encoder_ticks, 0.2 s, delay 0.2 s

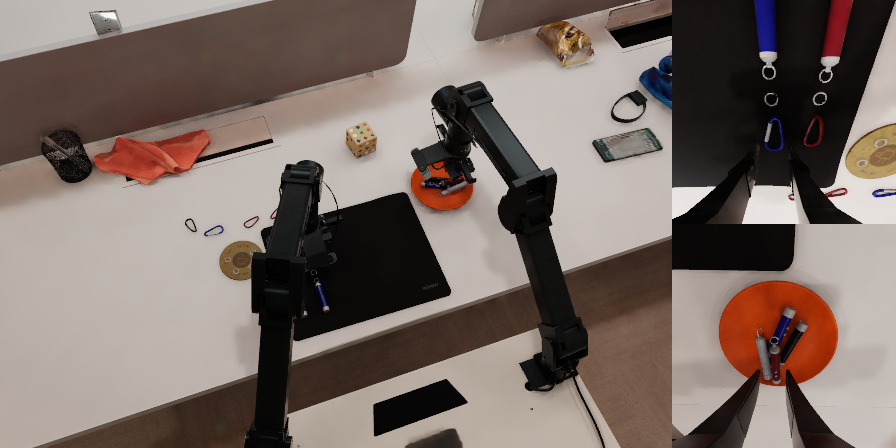R joints 3 145 146 -90 0 -86, 480 -277 59, -2 0 -100, 100 -2 -2, 24. L joints -24 139 125 -77 -1 154, 420 100 25, -3 1 -100, -1 100 1, 32. Camera -238 265 1246, 49 -17 -86, -33 -94 0
2087,3702,3707,1023,2052,1073,24,1776,3626,3470,1176,2039,3796,32

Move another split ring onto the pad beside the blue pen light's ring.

2087,3702,3707,1023,2052,1073,25,1825,3598,3462,1159,2042,3428,32
